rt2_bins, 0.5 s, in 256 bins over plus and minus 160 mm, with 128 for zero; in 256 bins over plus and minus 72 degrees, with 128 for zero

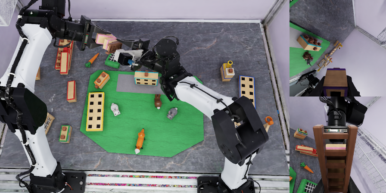R 428 82 253, 45 89 -1, 63 -30 72, 31. L 471 131 237, 20 -82 -53, 63 -30 71, 31. Camera -1 -28 863, 38 3 -93, 3 -100 -2

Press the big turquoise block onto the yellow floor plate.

0 128 128 129 128 128 128 255 128 129 129 128 128 129 255
